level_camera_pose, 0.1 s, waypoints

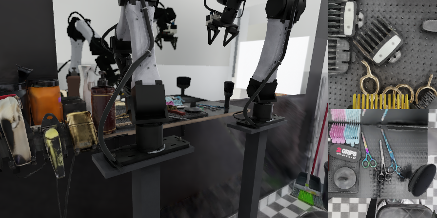R 240 -90 954, -24 90 37, 83 -1 55, 92. L -107 153 841, 25 91 34, 57 15 -81, 46. Camera 220, 0 22 98, 100 -1 0
R560477489476590537583499555092 L473538460525591534557515419046

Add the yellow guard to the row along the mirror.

L465534463509580559594512469038
